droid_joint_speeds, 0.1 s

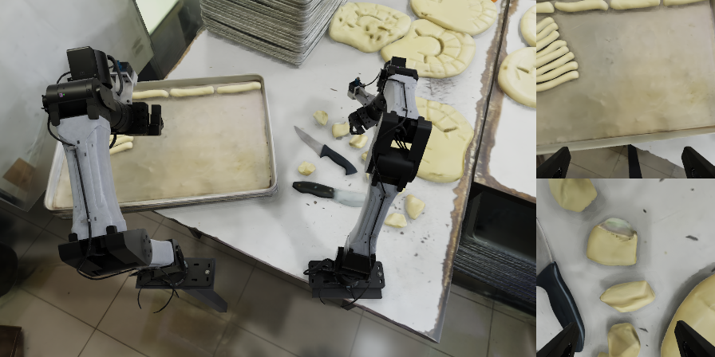R joints -15 122 104 -64 -10 -44, 437 -311 91, 17 14 -98, 51 -86 -4, 81. L joints 13 77 99 -85 6 11, 274 274 316, 47 0 -88, 1 -100 1, 94. Camera -174 -36 925, 46 2 -89, 1 -100 -1

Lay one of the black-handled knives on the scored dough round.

[0.24, -0.63, -1.19, 0.58, -0.05, -0.45, 0.31, 0.00, 0.00, 0.00, 0.00, 0.00, 0.00, 0.00]
